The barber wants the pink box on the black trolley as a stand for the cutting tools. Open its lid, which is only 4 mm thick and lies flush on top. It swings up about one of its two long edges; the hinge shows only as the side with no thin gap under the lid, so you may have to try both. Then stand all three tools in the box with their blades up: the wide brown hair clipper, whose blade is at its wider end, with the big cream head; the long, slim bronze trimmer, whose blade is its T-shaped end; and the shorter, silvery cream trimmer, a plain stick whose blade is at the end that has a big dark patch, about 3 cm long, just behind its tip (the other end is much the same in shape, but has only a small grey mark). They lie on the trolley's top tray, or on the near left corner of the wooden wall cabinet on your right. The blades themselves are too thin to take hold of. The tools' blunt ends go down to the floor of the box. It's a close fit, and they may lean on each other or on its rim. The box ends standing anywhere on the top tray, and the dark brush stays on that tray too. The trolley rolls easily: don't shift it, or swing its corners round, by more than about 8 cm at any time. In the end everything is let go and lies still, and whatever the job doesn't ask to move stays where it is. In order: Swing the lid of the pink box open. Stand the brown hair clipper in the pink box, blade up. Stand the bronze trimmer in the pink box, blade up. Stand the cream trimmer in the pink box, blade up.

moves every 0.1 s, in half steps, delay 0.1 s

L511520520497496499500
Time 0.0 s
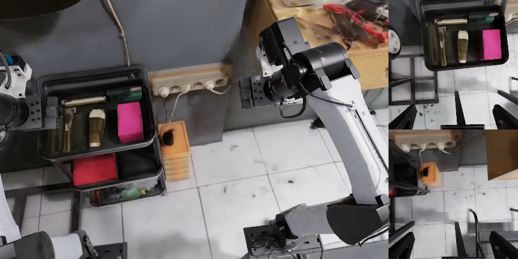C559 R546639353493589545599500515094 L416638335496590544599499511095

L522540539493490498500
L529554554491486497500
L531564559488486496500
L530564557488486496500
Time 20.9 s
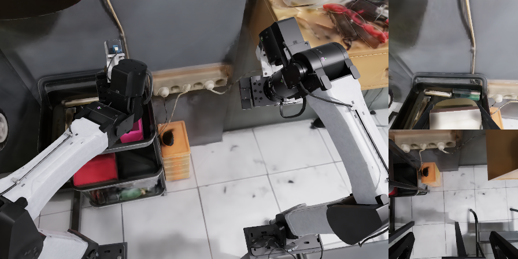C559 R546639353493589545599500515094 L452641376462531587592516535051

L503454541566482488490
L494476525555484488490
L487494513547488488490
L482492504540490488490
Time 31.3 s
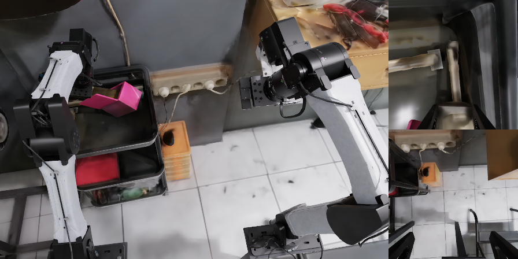C559 R546639353493589545599500515094 L411690395469592523495474596044

L539576523502488482500
L539576523502488482500
L539576523502488482500
L539576523503488484500
L539576523503488484500
L539576523503488484500
L500500500500500500500
hold
L503504501
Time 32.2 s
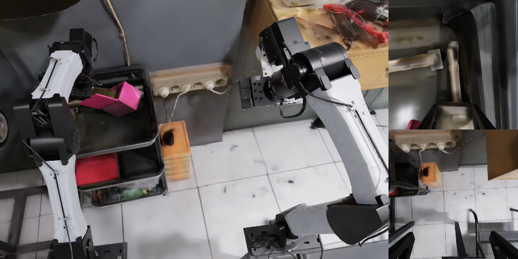C559 R546639353493589545599500515094 L411690395470592523495474597044

L505504503
L505504503
L504504501
L502502499
L500500500
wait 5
L508496510501516504500
L516492522503534508500
L521490525501544510500
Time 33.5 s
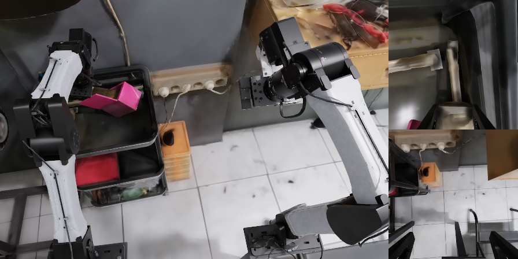C559 R546639353493589545599500515094 L411690396470592524498475597044

L527488525501550510500
L536484526503550509500
L544480530503552509500
L549476532505552509500
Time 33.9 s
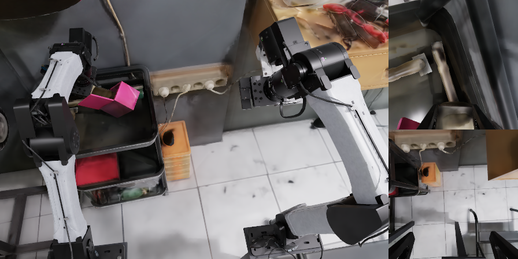C559 R546639353493589545599500515094 L412690399471591529518475595044

L552472535508552510500
L554468535512550511500
L555464532515550512500
L559460524518548515500
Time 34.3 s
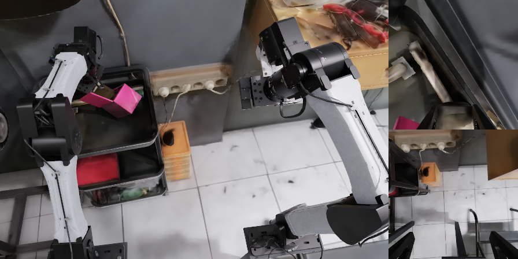C559 R546639353493589545599500515094 L416689404473589537539475588044

L564458521518550517500
L566452520523548520500
L564450521526548521500
L568446513530546521500
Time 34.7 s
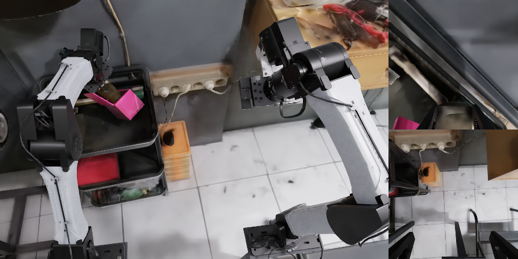C559 R546639353493589545599500515094 L423686407475584549559473576044

L570444508533546523500
L574442500537546521500
L575442496539546521500
L564442489542542518500
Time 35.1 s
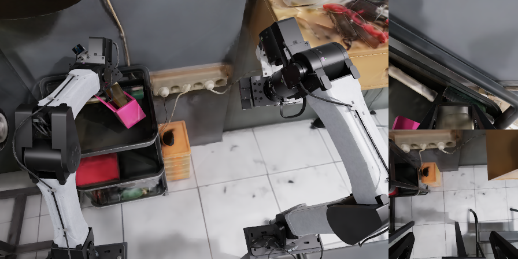C559 R546639353493589545599500515094 L432683405479575563577473558044

L554444484542538518500
L542446480544528517500
L535448478543520515500
L530454477541512514500
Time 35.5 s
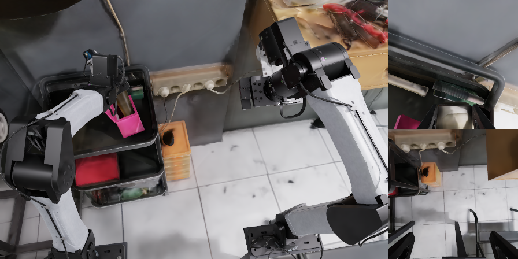C559 R546639353493589545599500515094 L439680400485563576588473540044

L525458479535506511500
L521462482530502507500
L516468486523502505500
L513472489518500502500
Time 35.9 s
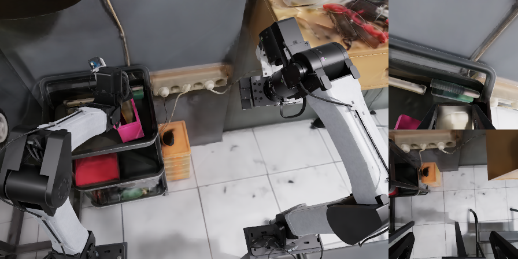C559 R546639353493589545599500515094 L442679396484552584591475533044

L513478487515502499500
L512482485512502498500
L512484485510502499500
L514488485508502499500
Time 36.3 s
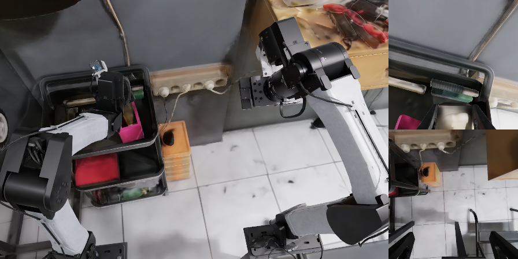C559 R546639353493589545599500515094 L443679395484548586591475532044

L513488487506502498500
L511488488
L509488490
L511488490
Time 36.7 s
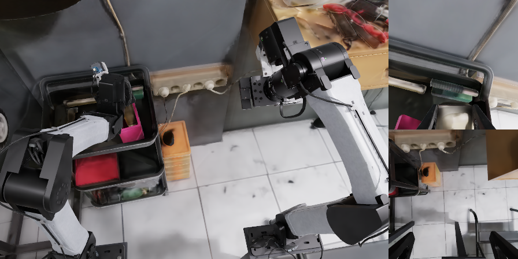C559 R546639353493589545599500515094 L443679394483547587592475531044

L511488490
L511488490
L510488492
L508488497
L506486500
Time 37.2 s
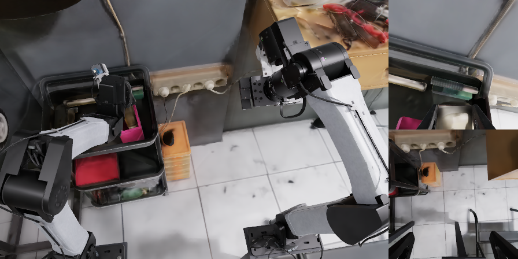C559 R546639353493589545599500515094 L444679393483547586592475531044

L505486503
L501484504
L499484504
L499484504
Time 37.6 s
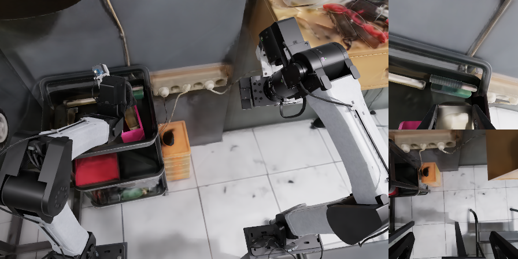C559 R546639353493589545599500515094 L444679392484548586592475531044

L499484504
L499486504
L499486504
L499486504
L495470504515490512500
L491456503522480522500
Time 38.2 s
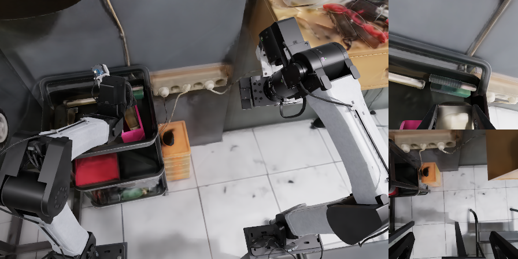C559 R546639353493589545599500515094 L445679392485548586592474531044

L492444496532472532500
L492432494542468537500
L487432487549466538500
L486432484554462537500
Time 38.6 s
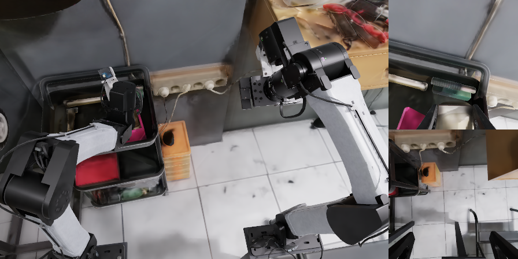C559 R546639353493589545599500515094 L447676390474537589592482534044

L485444480554462537500
L485462475551460533500
L485474473544464530500
L484480472538466525500
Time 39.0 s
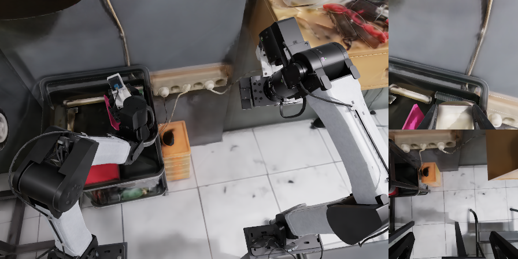C559 R546639353493589545599500515094 L449672386460511591590487541044

L484488478528474520500
L484496484518478515500
L485506488508484512500
L489516491502486512500
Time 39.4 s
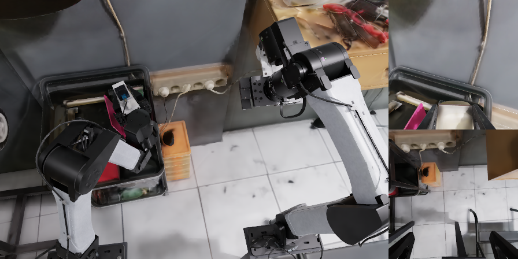C559 R546639353493589545599500515094 L450670384452496588587487547044

L494528494498490513500
L497538497494490515500
L497540497492492513500
L495532497491492511500
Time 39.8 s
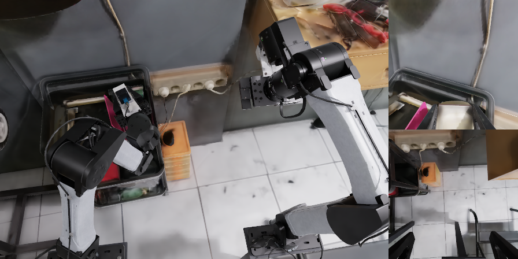C559 R546639353493589545599500515094 L450671383451492587587487548044

L493522498493492511500
L494520500492492509500
L494522500492492509500
L494524500492494509500
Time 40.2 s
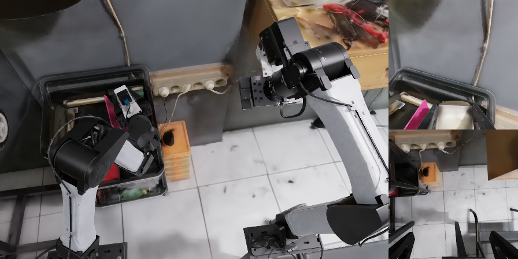C559 R546639353493589545599500515094 L450671383450492586586488549044

L494524502492494509500
L494522502492494509500
L496510501496496506500
L498498501501498502519
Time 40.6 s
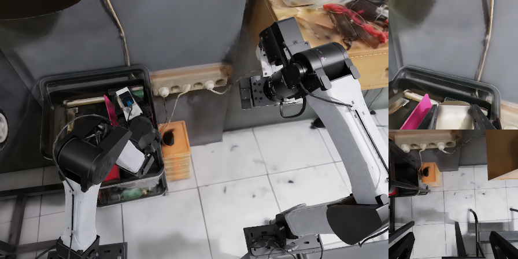C559 R546639353493589545599500515094 L449675383449493586586493551044

L496496501502498499519
L496502501500498500512
L496514499494498502500
L497518499491500503500
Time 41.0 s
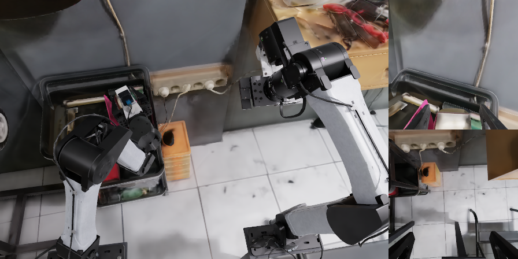C559 R546639353493589545599500515094 L449672383448490585585489551062

L500520500491500505500
L500520500491500505500
L500520500491500505500
L500518500491500503500
L500518500492500503500
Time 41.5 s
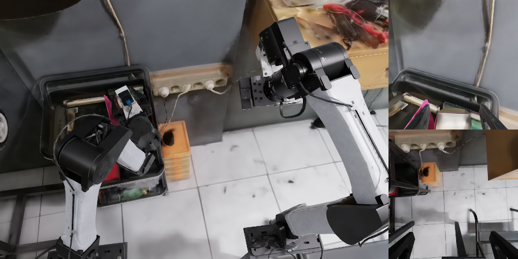C559 R546639353493589545599500515094 L449672383448490585585490551062

L499512498494500502500
L499506498
hold
hold
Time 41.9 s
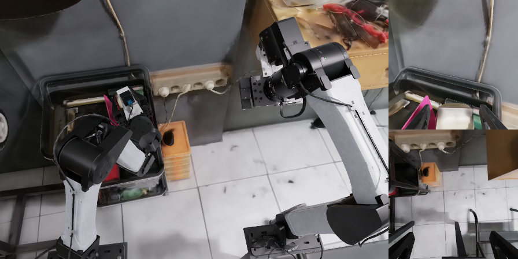C559 R546639353493589545599500515094 L449674383448493585585494552062

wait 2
L510492492494504500500
L520484483485510501500
L507462483483514493500
L492430490489516485500
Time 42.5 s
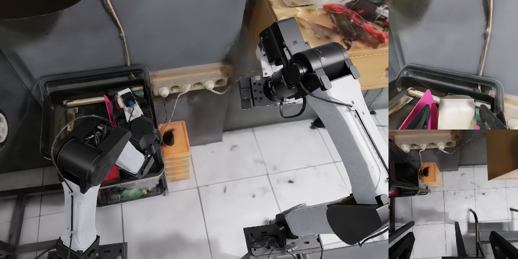C559 R546639353493589545599500515094 L450676381449498586586499551062

L471430501492514475500
L454454509485514475500
L445482512478512473500
L446490514475512470500
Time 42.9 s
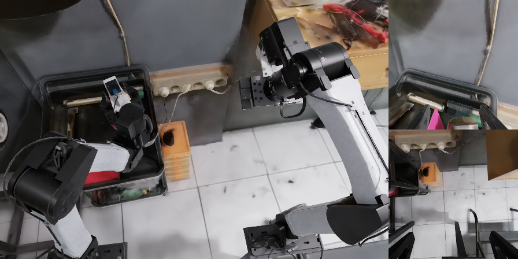C559 R546639353493589545599500515094 L444664381453505588588491547062

L451482517477512463500
L453472518480510458500
L455472515480506454500
L456478513479502450500
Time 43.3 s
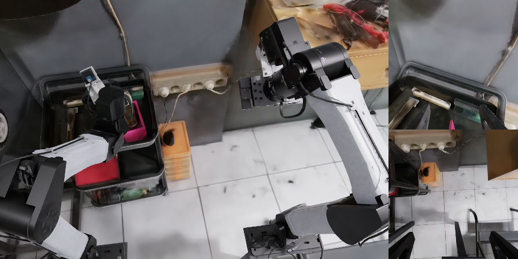C559 R546639353493589545599500515094 L434663383457523587587483547062

L458486512478498448478
L460490512478494448478
L467496509478490448488
L472506510478486448500
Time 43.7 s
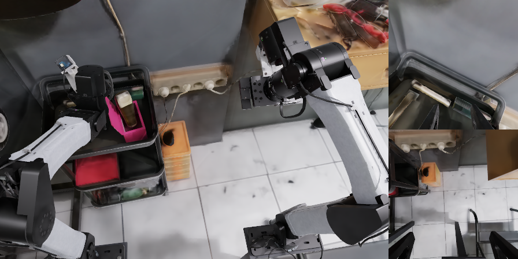C559 R546639353493589545599500515094 L425661386462541583579469552040

L479526511476484449500
L480540509475482449500
L485544507475478451500
L487540506478476453500
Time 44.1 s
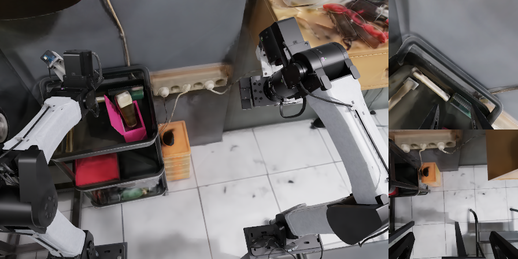C559 R546639353493589545599500515094 L421664389466559574566459563040

L490540508480474452500
L490542508480472454500
L492548509480470454500
L494550508479468456500
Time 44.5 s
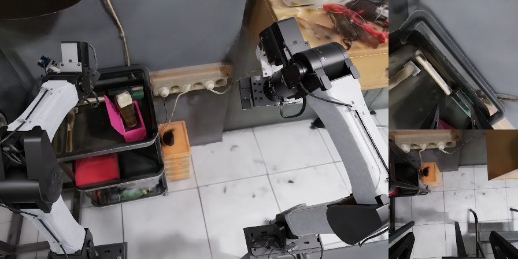C559 R546639353493589545599500515094 L419673392472573562547454575040

L498552507480466458500
L500552506480464458500
L500552506478464459500
L500554506478462461500
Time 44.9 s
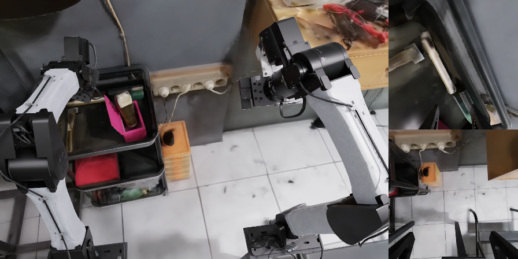C559 R546639353493589545599500515094 L419683394479585549526457586040

L501552502479462463500
L501546497480466467500
L503536495482470472500
L498524501489476479500
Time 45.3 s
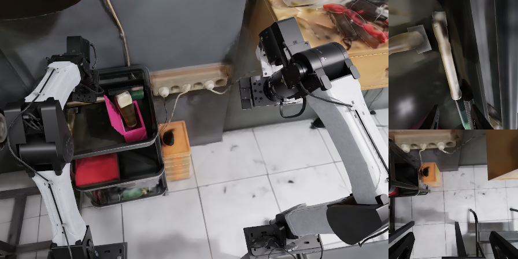C559 R546639353493589545599500515094 L419693396487592537505464593040

L497516503493482485500
L496510506494486489500
L492506509495488491500
L491506510497490492500
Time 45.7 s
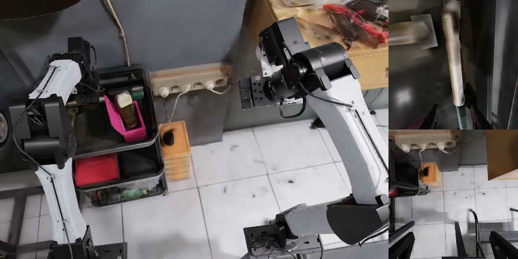C559 R546639353493589545599500515094 L419697397491594532495468595040

L490506508496490493500
L491508505496490493500
L494502506496492495500
L494498500499494496500
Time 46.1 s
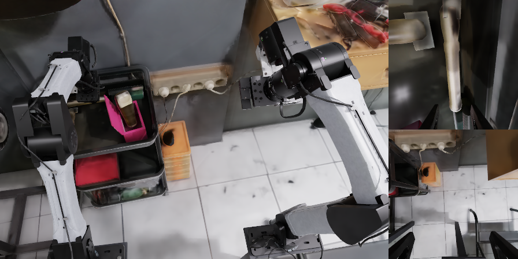C559 R546639353493589545599500515094 L419699399492595530491469595040

L493494498
L493492498
L493492498
L493492498
L493492498
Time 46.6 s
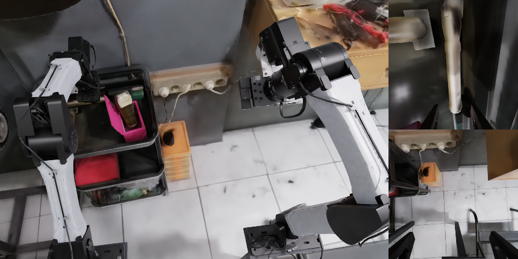C559 R546639353493589545599500515094 L419700399493595529489470595040

L496492499
L499492503
L501494502
L501496502
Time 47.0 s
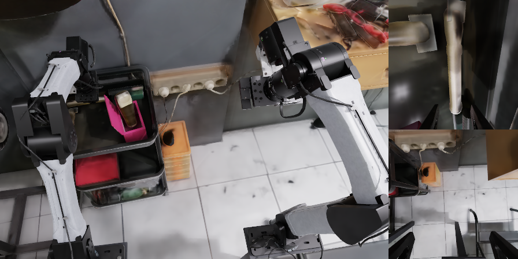C559 R546639353493589545599500515094 L418699399493595529488470595040

hold
hold
R470496491494490506470 L492500507500496513500
R442492484489482510470 L484502516502492525500
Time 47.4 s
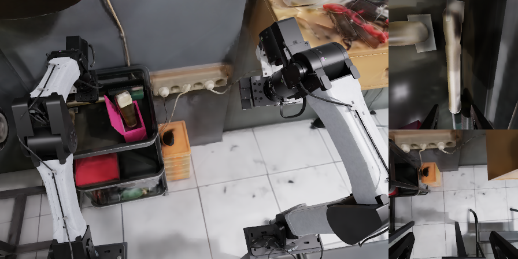C559 R546639353493589545599500515088 L418699399493595529488470595040

R423490477484476514483 L477504520503488533500
R412488477482472516500 L482528516501490527500
R411488475482472516500 L492548513499494522500
R408486476483472518500 L495562510498496518500
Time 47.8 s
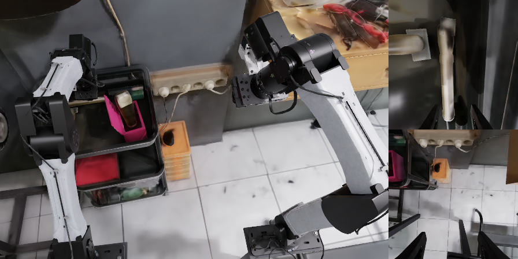C559 R535637352483590539596506527065 L415698401482594530487467594040

R432490479485480513500 L495554504496498514500
R432494481485480513500 L499556498495500510500
R425494479485476513500 L502556493494500506500
R415492480486474515500 L504558492494500506500
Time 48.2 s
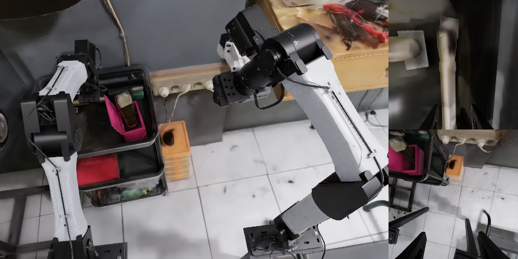C559 R523635350473591532591514538065 L414704402478593529487467594040

R409496480484470516500 L504552492494500506500
R406498479484470516500 L504542492494500506500
R411500479484470516500 L504530494496502506500
R408504476484468516500 L505524496497502505500
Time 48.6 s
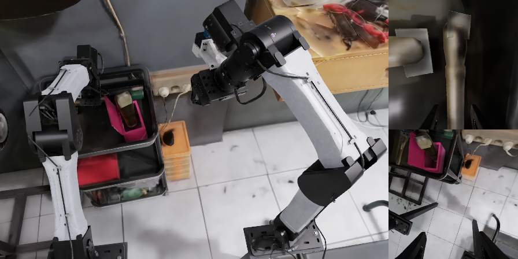C559 R509634349463590523584523549065 L414709401477593528486469594040

R407508474484466516500 L505522496496502506500
R411508475486468515500 L504522494496502506500
R409512474484466516500 L504520494496502506500
R411514475485468518500 L504520494
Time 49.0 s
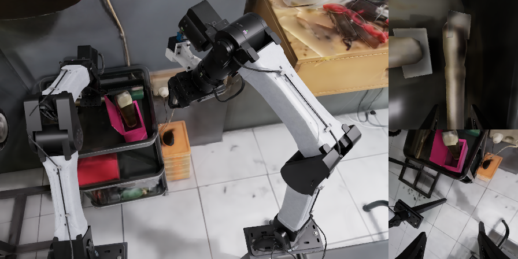C559 R496636347455589510575531559065 L414709401476593528487469594040

R415512478487468517500 L503516495
R435508482490476514500 L499508498
R441504488494480513500 L499506498
R450504489495482510500 L499506498
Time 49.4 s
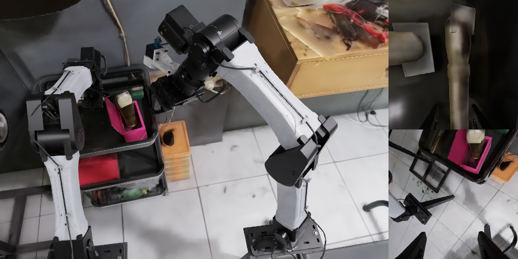C559 R486639345450587499566538565065 L414711401475593527488469594040

R451506493495484510500 L499506498
R456508494494486508500 L499506498
R464508493494488508500 L499506498
R466506493496488508500 L499506498
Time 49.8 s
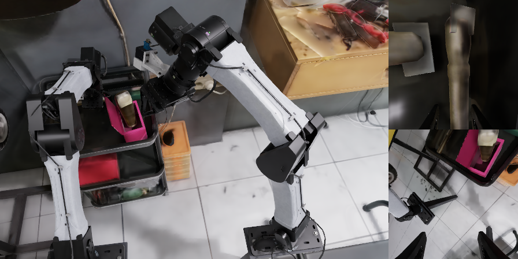C559 R480641344448585495561541568065 L414711401475593527488469594040

R468504492496488508500 L499506498
R466504494498490507500 L499506498
R466506494496490508500 L499506498
R473504494497490505500 L499506498
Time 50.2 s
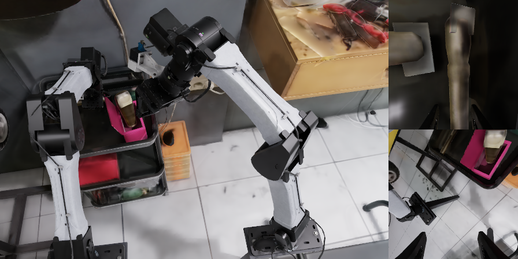C559 R477642344447585493559542569065 L414711401475593527488469594040

R477500495497492505500 L499506498499500498460
R483498493497494505500 L499506498499500498460
R488502489497494503500 L501504497497500499476
R490502491497494503500 L504504492495500497475
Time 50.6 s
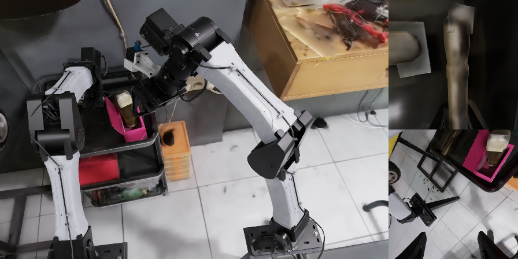C559 R475642345447584492558543570065 L414711402475593528488468594026

R490502491497494503500 L504504492496500499475
R493502492497494503500 L502504493
R494504496 L503502495
R495504497 L501502496
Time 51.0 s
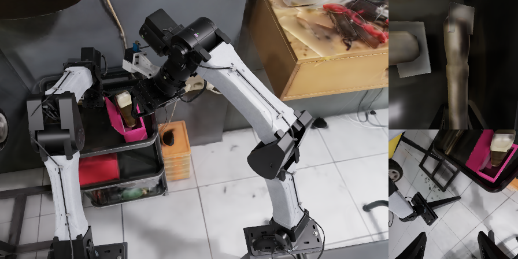C559 R475641344446583491555544570065 L414711402475593528488468594026

R497506499 L501502496
R498506501 L501502496
R499504503 L501502496
L501502496
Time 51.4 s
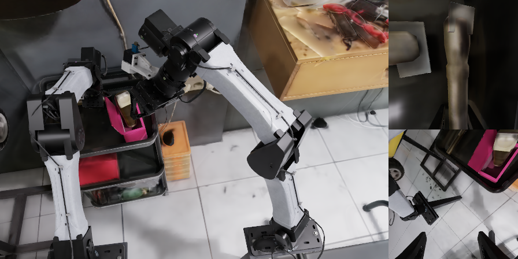C559 R474642343445583489554545571065 L414711402475593528488468594026

L501502496
L501502496
R502496499 L501502496
R503496501 L501502496
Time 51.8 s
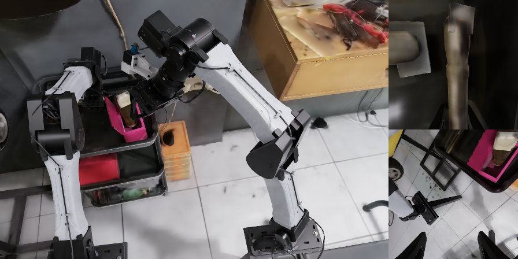C559 R474643343446583489555545571065 L414711401475593528487469594026

R503496501 L501502496
R502496499 L501502496
R502496499 L501502496
R502496499 L501502496
R502496499 L501502496
R502496499 L501502496
R502496499 L501502496
R502496499 L502472482495502497490
L502442468491502499490
L501408477498508501490
L501372496510516505490
L497334503527528510490
L495340516535522509490
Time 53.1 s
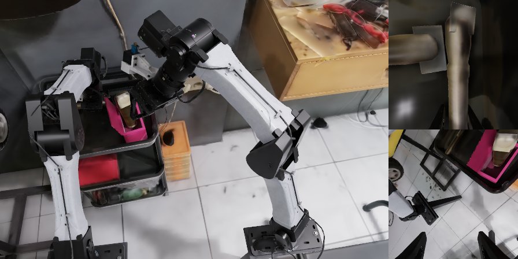C559 R474643344446583489555545571065 L415709395476595519491478597025

L494356527536516507490
L488344534546522510490
L484346514549532513490
L484354516548528511490
